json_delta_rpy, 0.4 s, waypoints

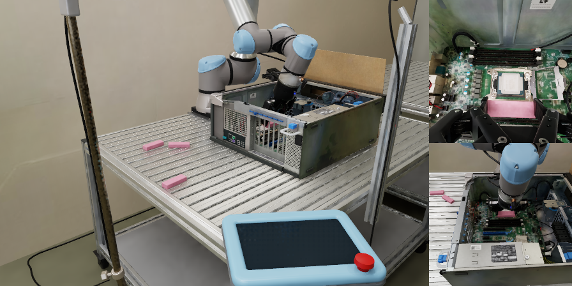R 381 -43 73, -37 0 -93, 2 100 -1, 73. Camera 1218 -1045 525, -70 61 -39, 66 75 0

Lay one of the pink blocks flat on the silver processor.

{"arm": {"position": {"x": -9.9, "y": 0.5, "z": -3.7}, "rotation": {"roll": 0.0, "pitch": 0.0, "yaw": 0.1}, "grip": 0.38}}
